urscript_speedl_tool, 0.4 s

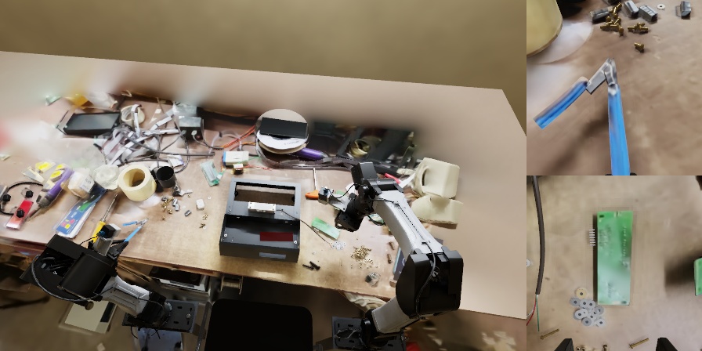R 267 857 386, -19 98 11, 52 0 86, 50. L -434 923 325, 39 58 71, 85 7 -53, 9. Camera 971, 2 84 54, 100 -2 0

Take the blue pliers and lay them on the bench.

speedl(in_tool([0.001, 0.001, -0.001, 0.01, 0.00, -0.01]), a=5) # right
rq_move(119) # right
speedl(in_tool([-0.045, 0.011, 0.030, -0.03, 0.01, -0.04]), a=5) # left
rq_move(255) # left
